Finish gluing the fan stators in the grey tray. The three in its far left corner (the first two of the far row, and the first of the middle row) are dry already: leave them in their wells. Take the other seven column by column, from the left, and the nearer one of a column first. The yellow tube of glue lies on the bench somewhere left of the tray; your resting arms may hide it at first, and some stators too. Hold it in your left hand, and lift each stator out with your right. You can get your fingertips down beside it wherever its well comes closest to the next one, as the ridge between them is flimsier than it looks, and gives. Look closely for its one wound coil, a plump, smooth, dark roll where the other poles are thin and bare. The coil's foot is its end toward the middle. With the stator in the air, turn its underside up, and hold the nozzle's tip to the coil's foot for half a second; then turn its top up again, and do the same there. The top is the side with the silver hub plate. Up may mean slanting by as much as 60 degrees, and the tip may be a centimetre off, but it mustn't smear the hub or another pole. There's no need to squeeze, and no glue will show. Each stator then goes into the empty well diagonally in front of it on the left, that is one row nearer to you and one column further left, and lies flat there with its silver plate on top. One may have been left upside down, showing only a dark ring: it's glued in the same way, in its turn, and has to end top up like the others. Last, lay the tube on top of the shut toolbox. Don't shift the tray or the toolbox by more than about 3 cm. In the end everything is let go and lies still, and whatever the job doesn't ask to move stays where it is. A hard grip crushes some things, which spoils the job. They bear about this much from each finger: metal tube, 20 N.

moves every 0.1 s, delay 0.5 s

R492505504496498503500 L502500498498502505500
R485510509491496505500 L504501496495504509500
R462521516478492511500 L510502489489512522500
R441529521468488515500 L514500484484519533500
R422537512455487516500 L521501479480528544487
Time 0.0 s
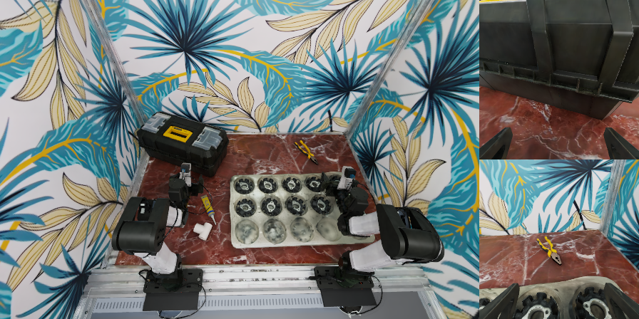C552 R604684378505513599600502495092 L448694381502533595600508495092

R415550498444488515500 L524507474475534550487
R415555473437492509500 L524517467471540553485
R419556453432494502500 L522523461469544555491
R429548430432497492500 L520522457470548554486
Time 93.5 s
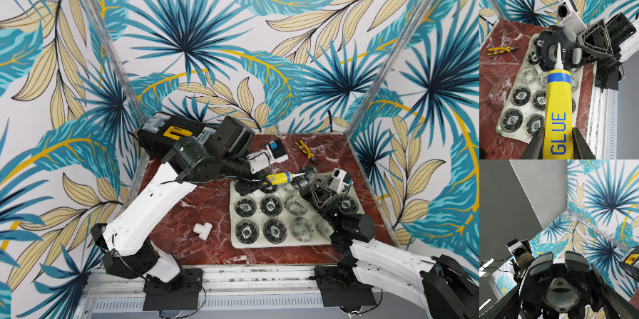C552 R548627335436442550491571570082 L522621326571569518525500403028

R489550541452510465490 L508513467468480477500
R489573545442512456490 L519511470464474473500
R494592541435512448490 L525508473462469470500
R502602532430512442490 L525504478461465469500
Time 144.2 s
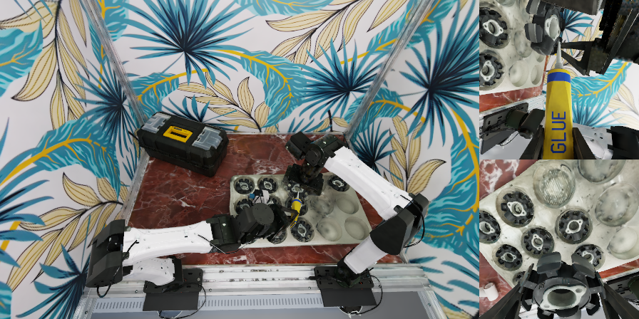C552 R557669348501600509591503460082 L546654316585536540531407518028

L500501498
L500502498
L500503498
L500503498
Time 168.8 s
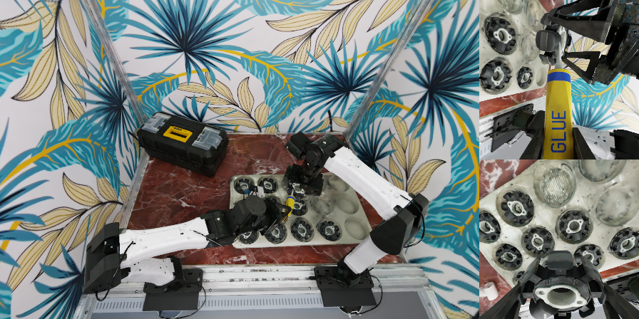C552 R557669348500600509592503460082 L541656320585538537533407519028

R552538509496480499490 L470453508508492513500
R562546513496473499490 L472444529513488517500
R565551515497467500490 L473462554519487524500
R564552518498463501490 L473486571523487530500
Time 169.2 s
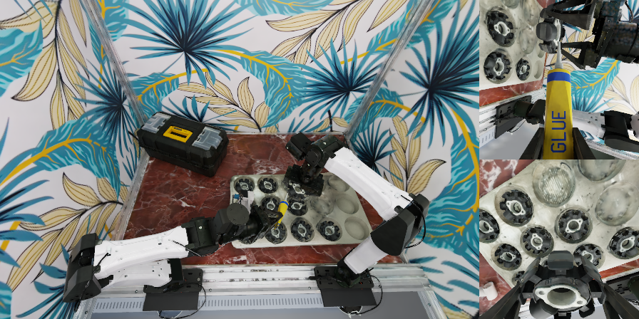C552 R558670348500600508592503460082 L531651310589530533527405515028

R548548517500465502490 L471512581523490536500
R535546517500469502490 L470518580523494537500
R516542514500476502490 L468513578521499535500
R505537511500483502490 L467507577520502534500
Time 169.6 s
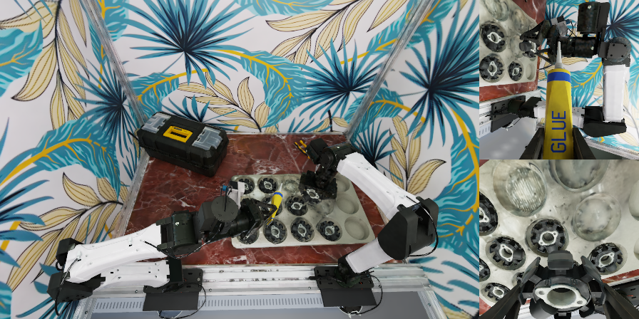C552 R580684349502600500596498471082 L524629316583532546531405509028

R499525508501489502490 L462503578518503533500
R497516507501493502490 L458504578517504534500
R497509505500496501490 L451506577514504534500
R497508503499497501490 L446508576512504535500
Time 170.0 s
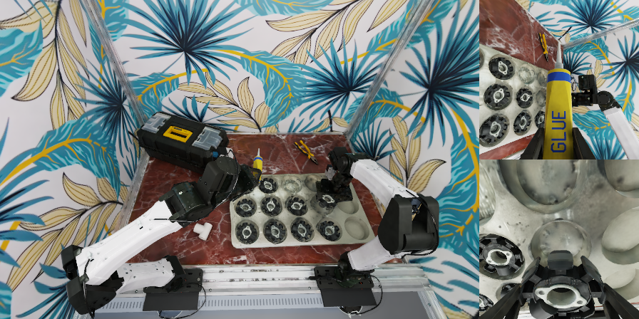C552 R595696351502600499600498492082 L514632343561545565558419502028

R498508500498498501490 L438511574509505534500
R498508499497498501490 L433514572507505534500
R498507498497498501490 L431526564504506532500
R498506498497498501490 L434536557502506530500
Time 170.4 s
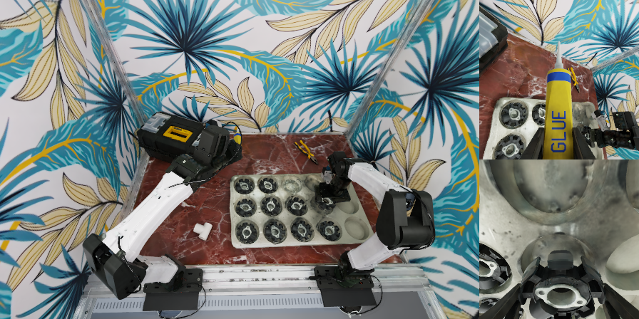C552 R596703354501600501600499501082 L495636375536553576584446498028

R498503499 L449542544502507524500
R499501499 L463541538503508519500
L484532528505508512500
L498529522505507507500
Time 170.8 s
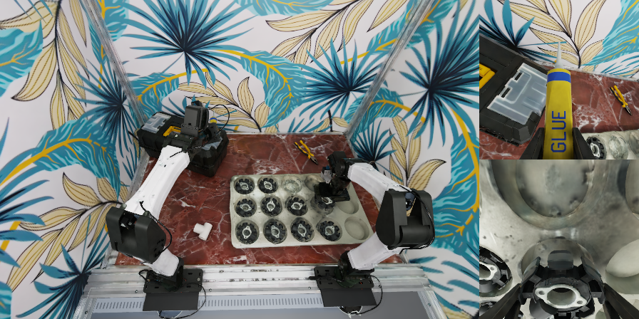C552 R595704354501600501600499502082 L470643400514559580597476501028

L506518515504506504500
L507509511504505502500
L507501508504504501500
L507499505504504500500
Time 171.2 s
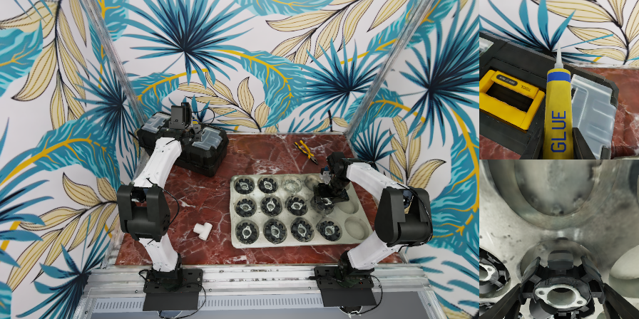C552 R595705354500600499600500503082 L452658411502563577600497500028

L507502503503504500500
L507503502502504500500
L506503501501504500500
L506501501501503499500
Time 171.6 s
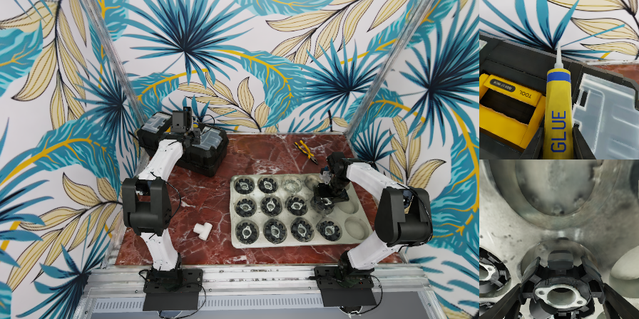C552 R595705354500600499600500503082 L452663414502563578600500498028

L505500501
L504501501
hold
hold
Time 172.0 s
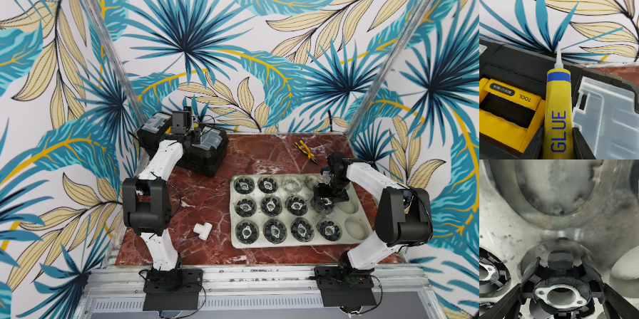C552 R595705354500600499600500503082 L452663415502561579600501497028

hold
hold
R498504502 L499505500
R497508503 L499508500
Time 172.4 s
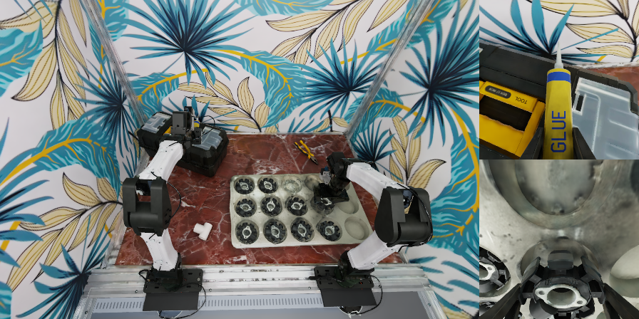C552 R595705354500600499600500503082 L453663415504560580600500495028

R497518503 L499516499
R497527502 L500522500
R498528501 L500520500
R498524502 L500514502
R498513505 L500509501
R498507505 L500508500
R499505503502500500514 L500508499498500500531
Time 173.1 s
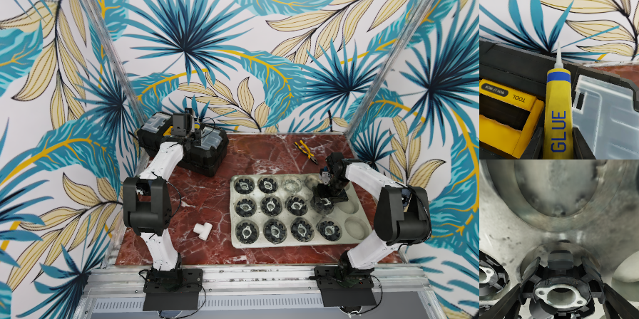C552 R595707354500600498600500504082 L453666415504561579600500495028

R499505501501500500510 L500508498498500501531
R499505499500500500509 L499508498498500501518
R499505498 L499507498
R499495498 L498501494
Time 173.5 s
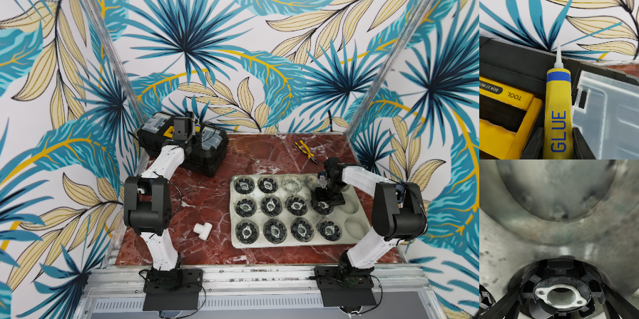C552 R595713354500600498600500504082 L453669415505559581600500495028

R499484498 L499495490
R499461497 L498478480
R499440498 L497462470
R500431492 L497446461497499500517
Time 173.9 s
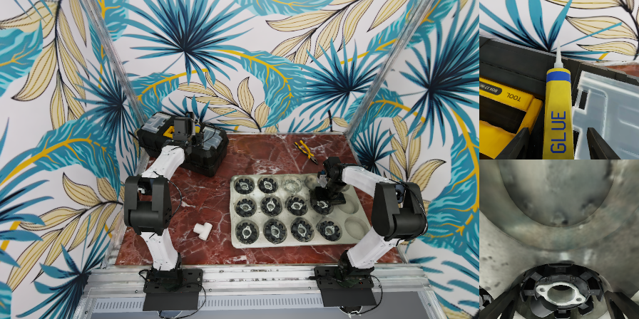C552 R595713355500600499600500504091 L453669416505559581600500494058

R500433482 L497432459500499500517
R501444470496501500500 L497437467502499500527
R500450467495501500500 L497451473501499500518
R500462473495501500500 L497473481499499500510
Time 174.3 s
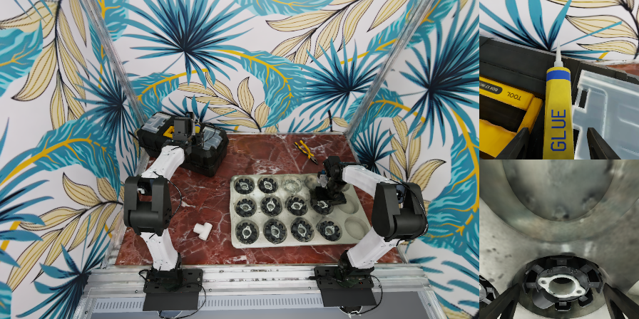C552 R594706355500600499600500505091 L453669413504561579600500494058

R500472480497501500500 L498486487
R500484487 L498489490
R500490491 L499485493
R500491495 L499483494
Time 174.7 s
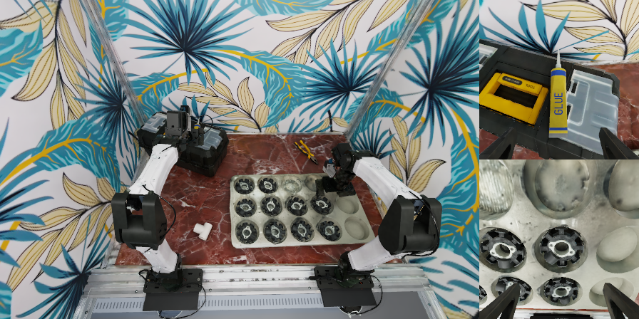C552 R594688352500600502600500505091 L453652404504559580600500494092

R500491498 L499482495503499499500
R500491499 L499483496503499499500
R500491499 L499484497503499500500
R500492499 L499489498
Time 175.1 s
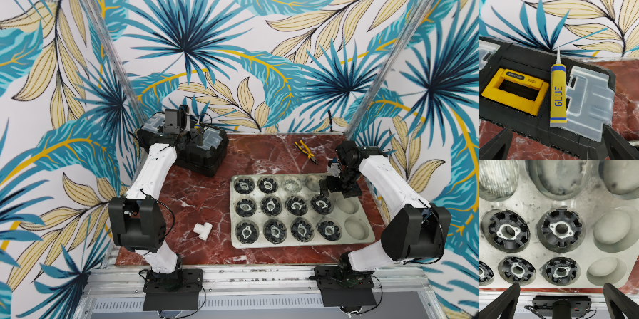C552 R594683348500600498600500504091 L452653402504562578600500494092

R500494499 L499497499
R500498500 L499502500
L500504500
L500504500
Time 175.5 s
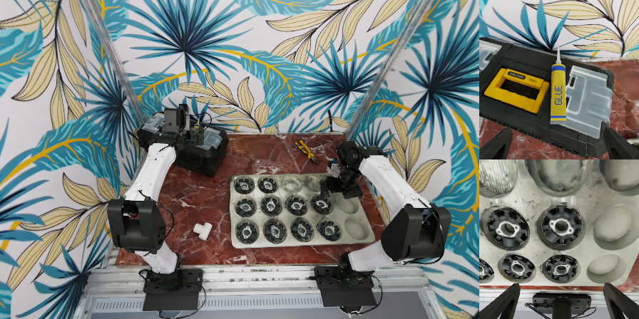C552 R594682347500600498600500504091 L452649401504561579600500494092

L499503501
L499503501
L499503501
L500503501
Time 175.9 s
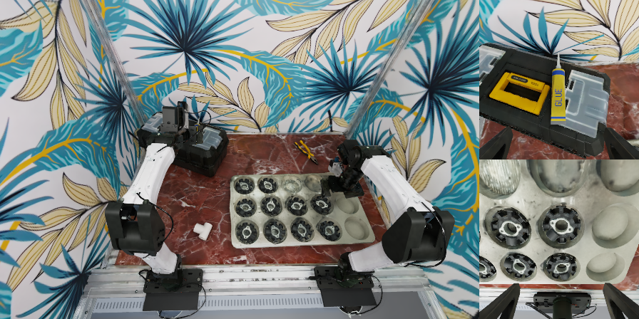C552 R594681347500600499600500504091 L452647401504560580600500494092

L499503501
L500503501
L500503501
L500503500
L500503501
L500503501
L500503500
L500503500
L500503500
L500503500
L500503500
L501502501
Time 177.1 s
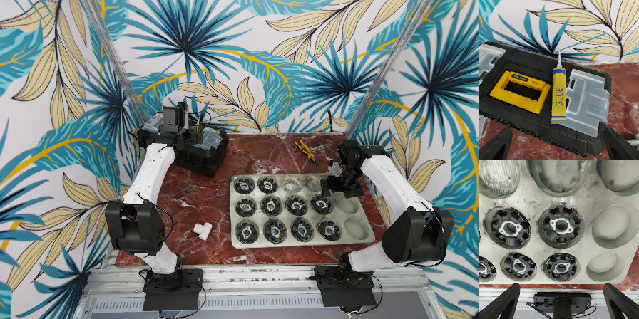C552 R594681347500600499600500504091 L452648401504561579600500495092

done
